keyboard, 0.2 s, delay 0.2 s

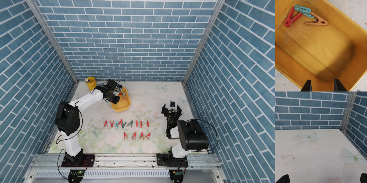R 275 751 485, 22 13 97, 97 -11 -20, 92. L -162 756 540, 21 90 37, 84 3 -54, 31. Camera 879, 1 77 64, 100 -1 0

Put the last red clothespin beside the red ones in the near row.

L> a7 f8 w32 i3 e5 j2
